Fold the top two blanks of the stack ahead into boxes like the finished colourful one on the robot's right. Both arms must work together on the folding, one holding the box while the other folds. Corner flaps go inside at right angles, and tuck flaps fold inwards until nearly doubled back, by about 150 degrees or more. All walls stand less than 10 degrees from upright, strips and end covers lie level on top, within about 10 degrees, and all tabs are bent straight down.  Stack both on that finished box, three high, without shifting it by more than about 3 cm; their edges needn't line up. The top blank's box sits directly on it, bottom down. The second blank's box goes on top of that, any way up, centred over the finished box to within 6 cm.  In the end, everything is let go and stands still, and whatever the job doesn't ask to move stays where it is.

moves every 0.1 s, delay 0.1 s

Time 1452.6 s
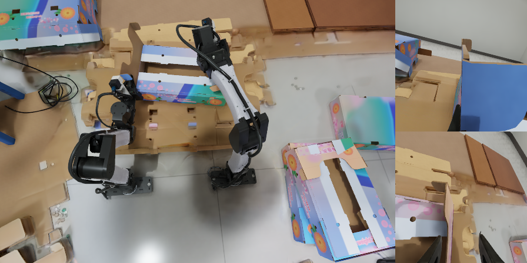C569 R530677406537551578586449492043 L438698385502486599596474494003

R495515507498498498500
R495516506497497498500
R495515507497497498500
R495515506497497498500
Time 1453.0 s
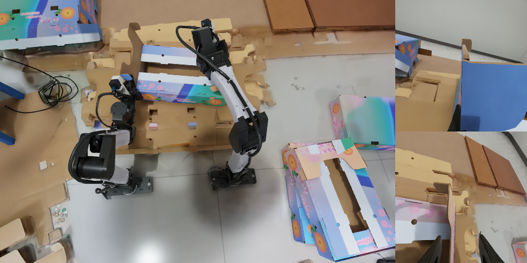C569 R530679407537550578586449492043 L438698385502486599596474494003

R496512505497498498500
R496511504497498498500
R497509504497498498500
R497509504497498498500
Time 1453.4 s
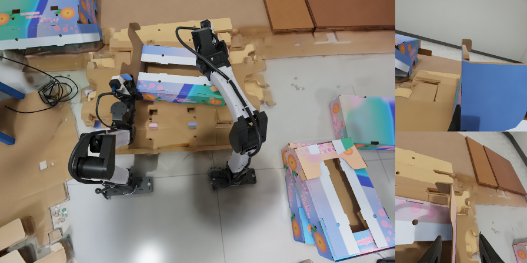C569 R529680408536550579586449492043 L438698385502486599596474494003

R497509504497498498500
R497509504497499499500
R497509504
R498508504
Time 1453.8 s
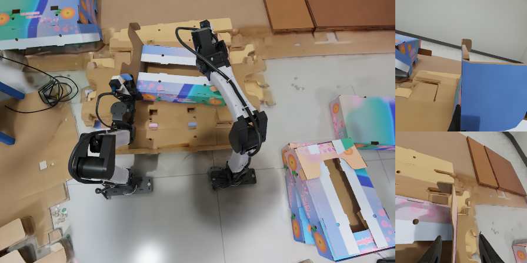C569 R529681408536550579586449494043 L438698385502486599596474494003

R499503502
hold
R500497500
R500497500
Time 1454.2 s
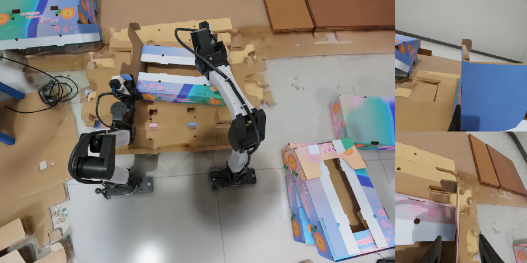C569 R528683409536552578585448495043 L438698385502486599596474494003

R500497500
R500497500
R500497501
R500497500
hold
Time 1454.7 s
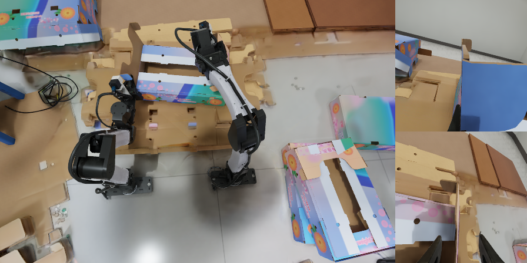C569 R528683409536552578585448495043 L438698385502486599596474494003

hold
hold
R503504507500500500494
R505508514500500500494
R507512519500500500494
